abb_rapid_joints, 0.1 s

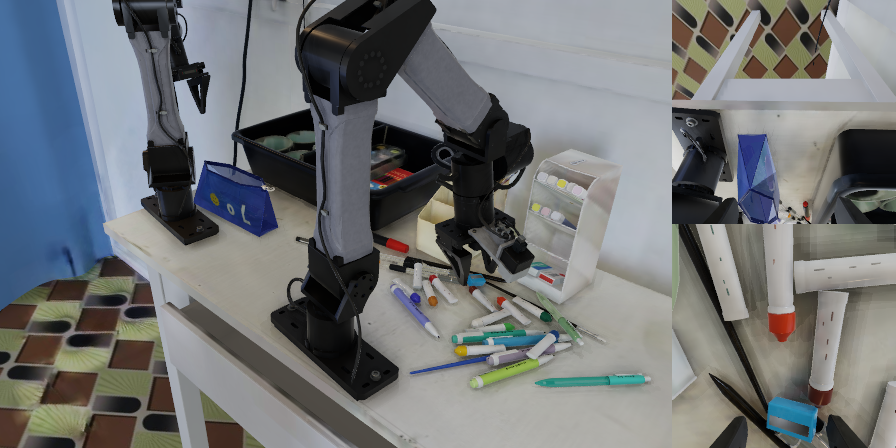R joints -3 89 49 -42 7 102, 268 -257 27, 11 -12 -99, -96 25 -13, 50. L joints 61 88 74 -91 11 -33, 121 392 148, 2 -31 -95, 99 11 -1, 59. Camera -363 -685 530, 55 67 -50, 77 -63 0
T_ROB_R: MoveAbsJ [-2.8,89.1,48.6,-42.2,7.2,101.8], vmax, fine, tool0;
T_ROB_R: g_MoveTo 49.8;
T_ROB_L: MoveAbsJ [60.8,87.6,73.8,-90.8,10.7,-33.4], vmax, fine, tool0;
T_ROB_L: g_MoveTo 59.5;

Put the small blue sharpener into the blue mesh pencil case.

T_ROB_R: MoveAbsJ [-3.5,91.4,49.2,-42.7,6.2,101.8], vmax, fine, tool0;
T_ROB_R: g_MoveTo 51.4;
T_ROB_L: g_MoveTo 60.1;
